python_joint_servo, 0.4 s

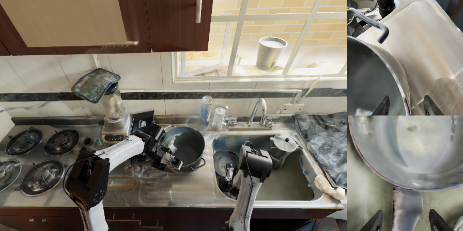R joints -20 135 36 36 -13 -14, 329 -315 27, 49 7 -87, -2 -100 -10, 60. L joints -28 106 76 -46 34 90, 299 -23 279, -7 -59 -81, -85 46 -25, 45. Camera -116 -62 1043, 70 4 -71, 2 -100 -3
right.servo_j([-0.343, 2.349, 0.621, 0.629, -0.233, -0.245])
right.gripper.move(0.060)
left.servo_j([-0.488, 1.847, 1.327, -0.796, 0.590, 1.573])
left.gripper.move(0.045)

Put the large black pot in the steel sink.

right.servo_j([-0.365, 2.002, 0.592, 0.301, -0.255, -0.316])
left.servo_j([-0.487, 1.737, 1.464, -1.040, 0.588, 1.569])
